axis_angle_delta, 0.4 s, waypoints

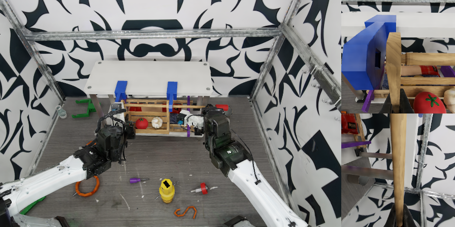R 366 -221 340, 96 -8 -25, 25 -1 97, 10. L 374 91 281, 98 -5 -21, -5 -100 1, 8. Camera -110 -83 889, 63 0 -77, -1 -100 -1

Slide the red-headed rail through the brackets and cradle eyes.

right position: 0.0 0.7 0.0; rotation: 0.77 -0.03 0.64 1.4; gripper: 0.8
left rotation: 0.82 0.56 -0.09 0.1; gripper: 0.0
